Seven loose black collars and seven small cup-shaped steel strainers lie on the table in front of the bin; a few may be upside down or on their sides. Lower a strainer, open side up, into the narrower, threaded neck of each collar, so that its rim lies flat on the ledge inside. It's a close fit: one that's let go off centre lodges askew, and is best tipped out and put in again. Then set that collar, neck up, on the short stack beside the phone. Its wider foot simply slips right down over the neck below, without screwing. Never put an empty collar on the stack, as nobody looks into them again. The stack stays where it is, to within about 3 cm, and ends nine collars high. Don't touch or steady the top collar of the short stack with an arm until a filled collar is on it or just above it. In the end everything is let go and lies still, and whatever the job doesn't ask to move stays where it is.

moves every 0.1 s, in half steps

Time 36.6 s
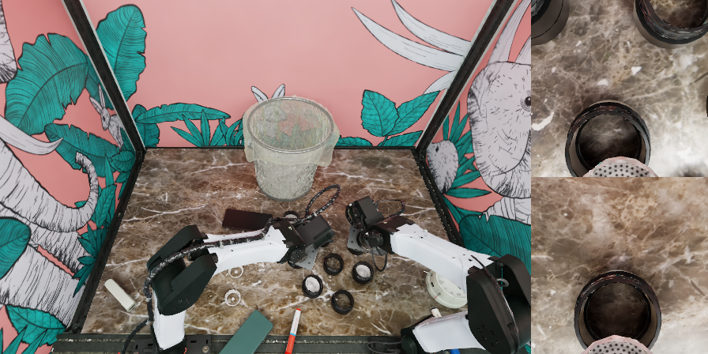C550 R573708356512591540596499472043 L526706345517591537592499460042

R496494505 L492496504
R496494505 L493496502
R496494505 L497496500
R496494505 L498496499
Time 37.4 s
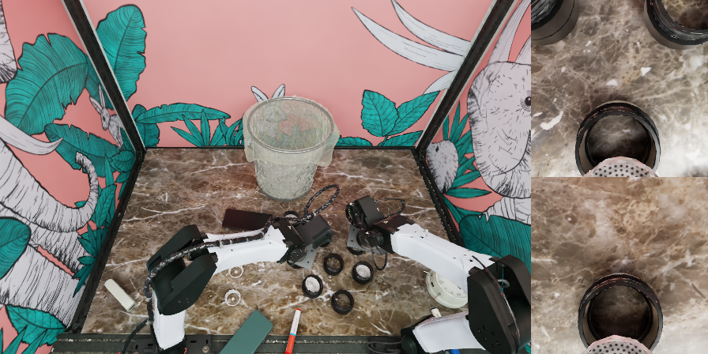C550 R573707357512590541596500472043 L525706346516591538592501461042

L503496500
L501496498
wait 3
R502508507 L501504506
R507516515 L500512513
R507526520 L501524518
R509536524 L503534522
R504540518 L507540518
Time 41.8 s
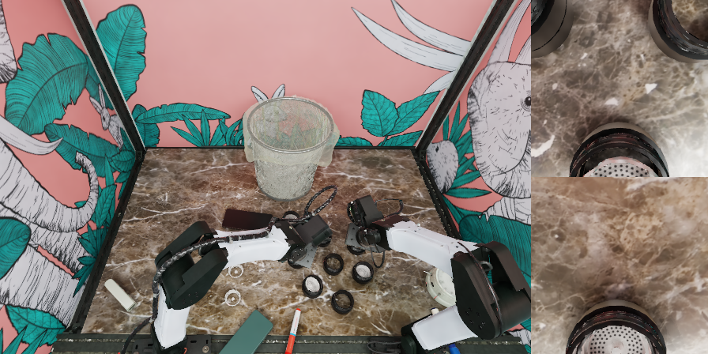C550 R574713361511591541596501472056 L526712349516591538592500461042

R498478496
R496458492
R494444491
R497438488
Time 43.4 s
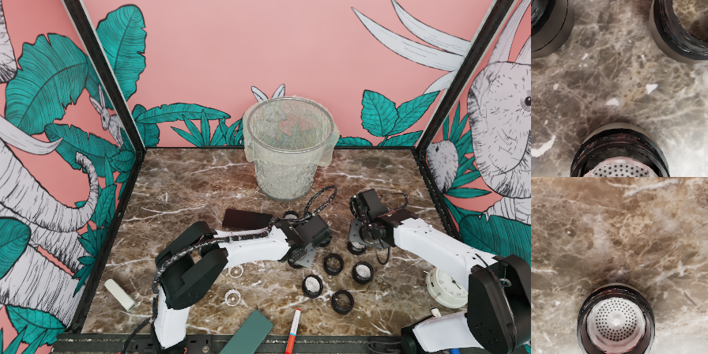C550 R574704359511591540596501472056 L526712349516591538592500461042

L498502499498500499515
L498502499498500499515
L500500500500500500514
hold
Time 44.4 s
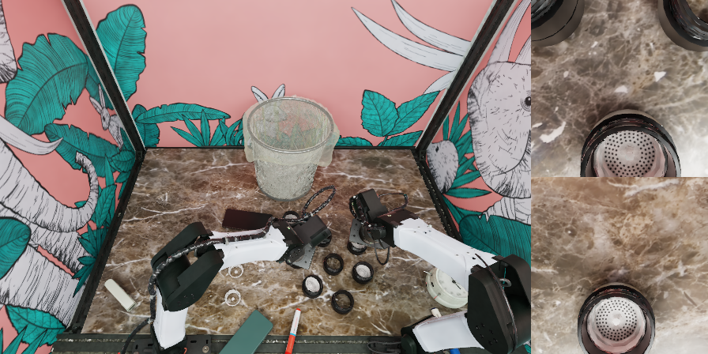C550 R574704359511591540596500472045 L524711348515592537592501461058

R443502453485486504487 L373468461502516497500
R421502429478482506500 L354490462500522497500
R400504406468476506500 L353506463500526497500
R392506390461476506500 L359512463501530498500
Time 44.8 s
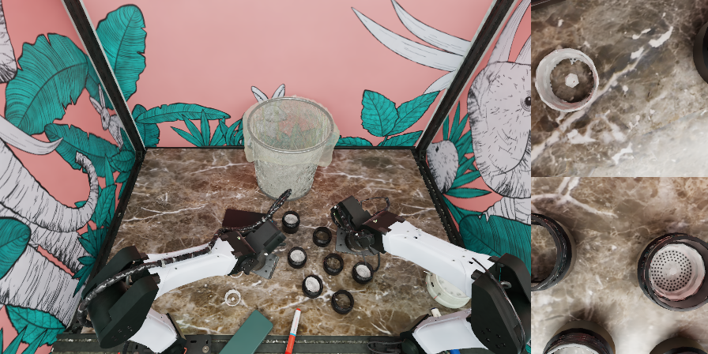C550 R559703349504594535599501487032 L494708339516592536590501456061

R388510382456476505500 L377510464502532497500
R393518376452478502500 L392508468502534497500
R410526383452482497500 L439520482500530497500
R421526395456486495500 L474532491498528499500
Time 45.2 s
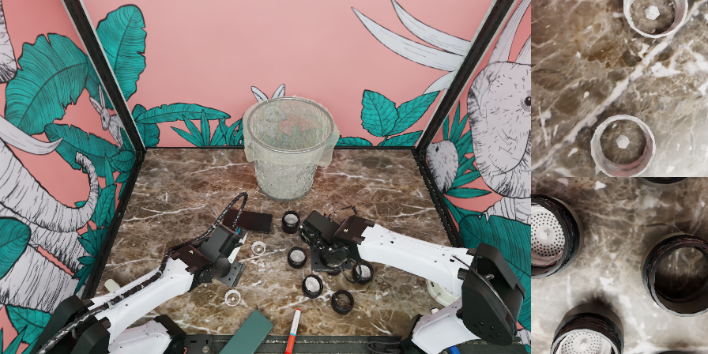C550 R539703334497598519600502504032 L476709336520591537587501450061

R456534425465494494500 L502530494496524499500
R482540450474498495500 L513518500500518497500
R504534471481502496500 L516504505501512496500
R510526480486504495500 L514502505501508496500
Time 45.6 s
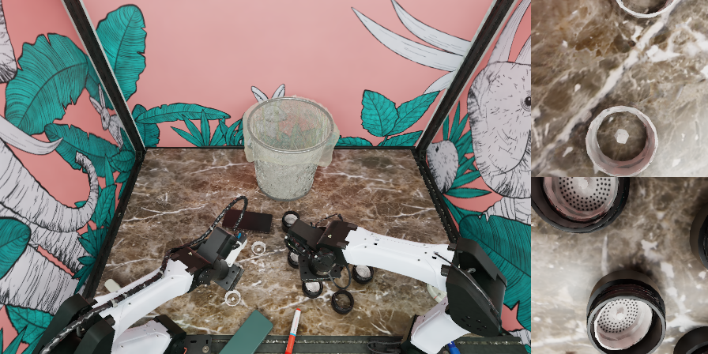C550 R533705328497599511600502507032 L475712335522591535583501445061

R512524484488504493500 L512504504500506497500
R512524484488502493500 L510504503500506497500
R513524485488502493500 L509502502
R512522484489502494500 L506500502
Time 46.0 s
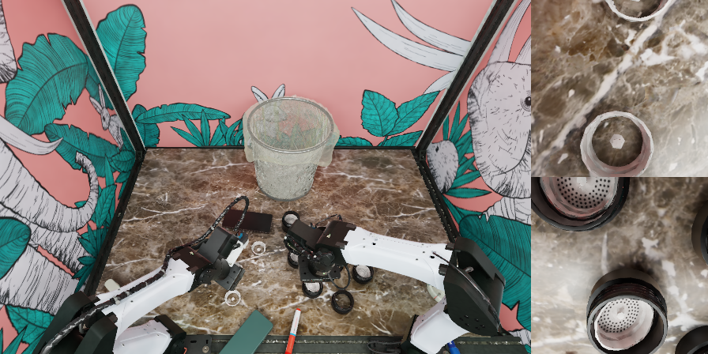C550 R533706327497600509600502506032 L476712335523591534582500443061

R511520486491502496500
R512516487492502497500
R509510492495500496500
R505504496
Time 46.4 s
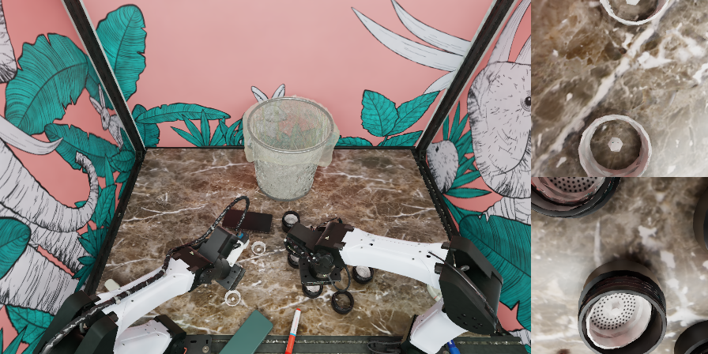C550 R534708326499600506600501506032 L477712335524591534582500442061

hold
hold
hold
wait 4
R500510503 L501508506
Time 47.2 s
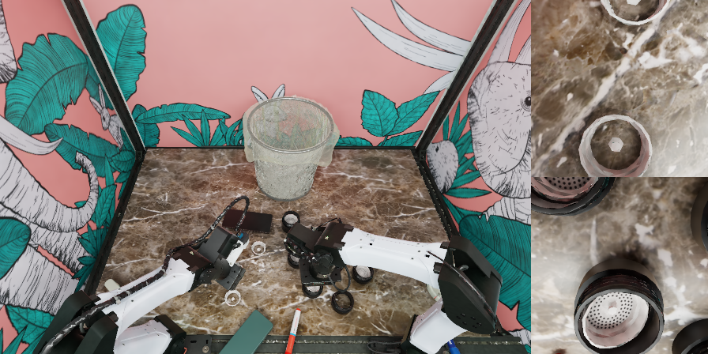C550 R534708325500600505600500506032 L477712335524591534582500442061

R502522504 L500516510
R502532504 L503524512
R499536504 L507526515
R495524506 L511524516
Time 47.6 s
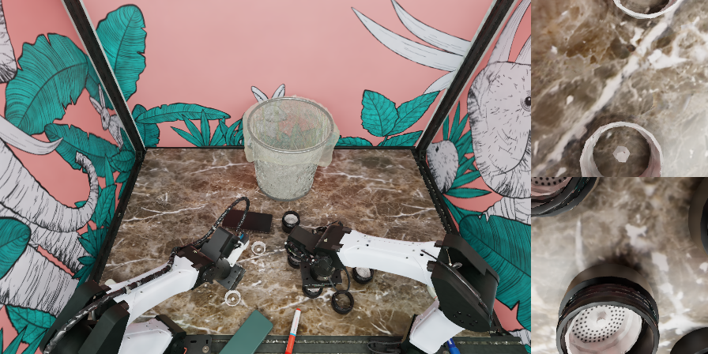C550 R536713325501600504600498505032 L476717337522592532582500443061

R492512507 L514522518
R491504508 L513520517505502496500
R492502507 L513518517505502496500
R495504504 L509510512
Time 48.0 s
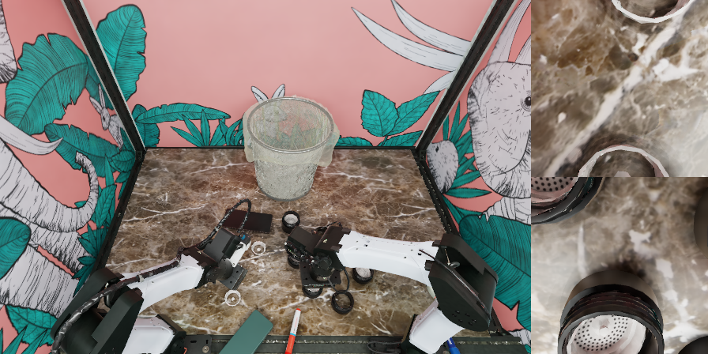C550 R535713326500600505600500505032 L477721338523592533582500443061

R495506504 L507502510
R496510502 L505498506
R498512503 L505498504
R499512502
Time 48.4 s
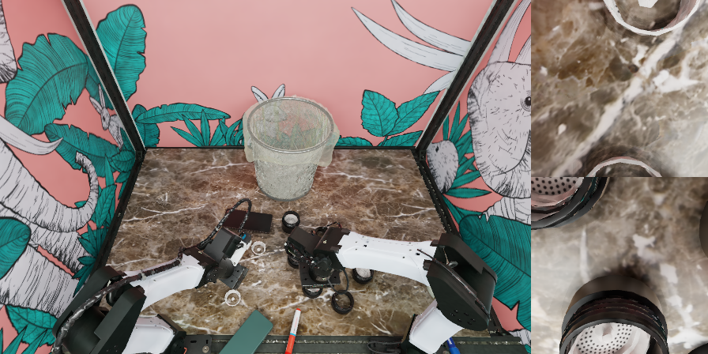C550 R535714326500600505600500505032 L478721339524591534582500443061

R499512502
R499512502 L501502498500500500460
R498512503 L500500500500500500460
R499512502 L501500498500500500460
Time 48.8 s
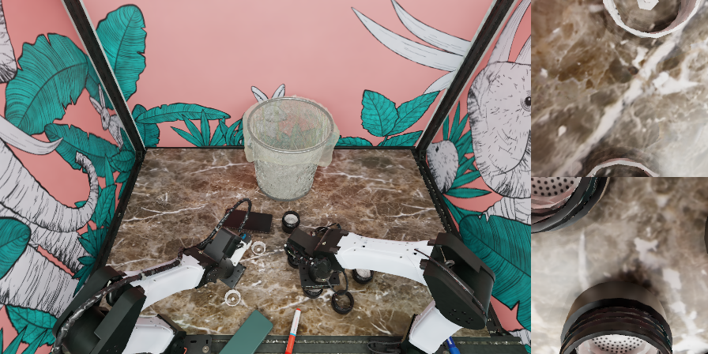C550 R535716326500600505600500505032 L478721339524591534582500443043

R499510502 L501500498500500500460
R499506502 L501500498500500500460
R499504502
hold
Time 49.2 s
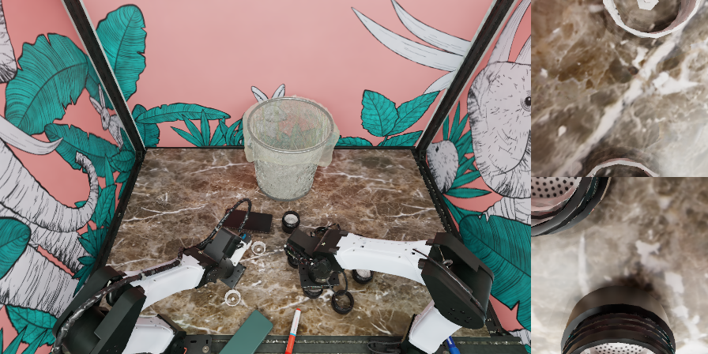C550 R535717326499600505600500505032 L478721339524591534582500443043

hold
hold
hold
R500494500500500500495
R500486500500500500495
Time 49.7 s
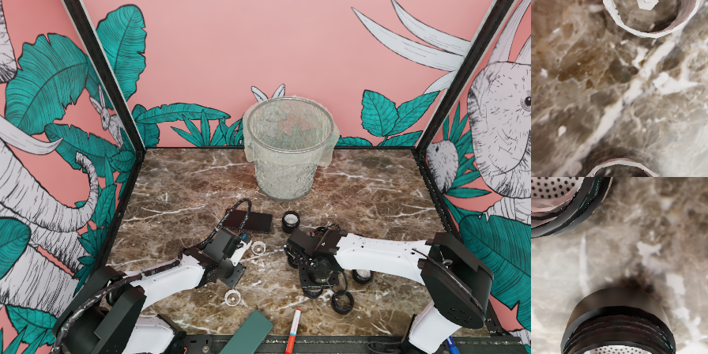C550 R535717326499600505600500505029 L478721339524591534582500443043

R501480498 L500484500
R501474498 L500466500
R498460499 L517430507500506500490
R496444502 L537396520501514498490
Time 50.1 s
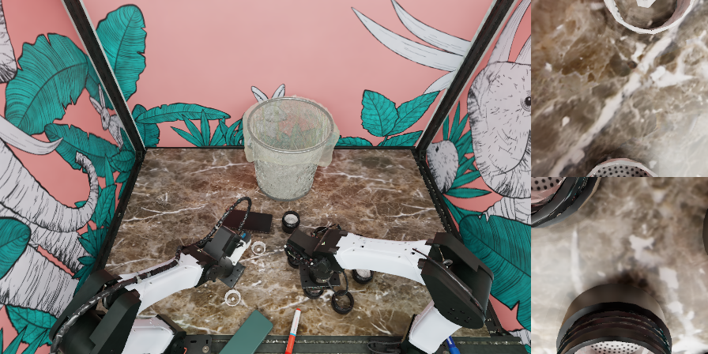C550 R536716325501600504600499506027 L479716340524591534582500442043

R512426507509496504500 L587404540503530500490
R536414509515492506500 L621438545500546500490
R585432516528482506540 L640478546495556506490
R626458521538474506540 L645490550495560506490
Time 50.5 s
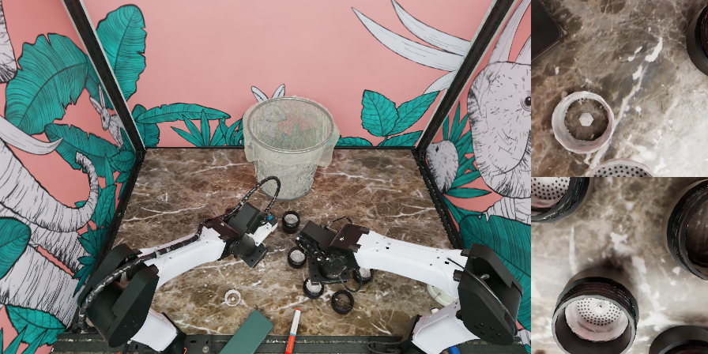C550 R543707327496599512600503509056 L498708349530591528568500427043

R653486521543466502526 L650476556502562501490
R645490533549460504505 L656466558504564498490
R615490543550458507500 L654466554504566498490
R595490543547456507500 L652472550502566501490
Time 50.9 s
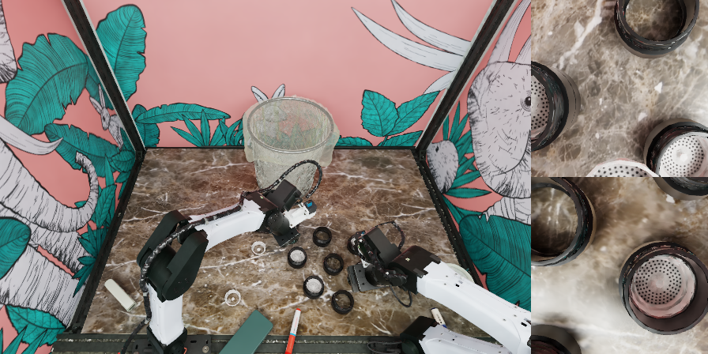C550 R570708328493595531598501519071 L524704361539590520544501410043

R547498540534462505500 L636482538499562502490
R509506534522466504500 L619488528496558505490
R480500527515470503500 L575504506495542506490
R478496523512482504500 L544518490494528505490
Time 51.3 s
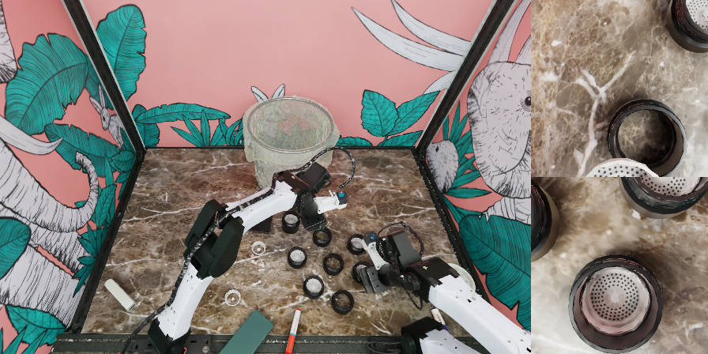C550 R576710331489593536595499530071 L543703370543589512522503403043

R482486521512490507500 L511518478494518505490
R486484519512494507500 L507506483495512504490
R488486516510496507500 L509494492497508500490
R488486513510498507500 L510490493498506499490
